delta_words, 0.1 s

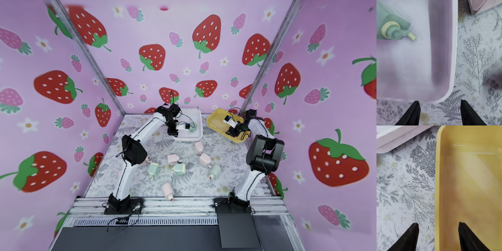R 306 674 506, -38 83 42, 65 -9 76, 50. L -88 664 482, 20 97 13, -3 14 -99, 50. Camera 801, 0 77 64, 100 0 0

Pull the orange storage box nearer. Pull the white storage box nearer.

R right 0 tipaway 0 close 1 L left 8 down 7 near 10 tipnear 3 tipleft 2 close 1
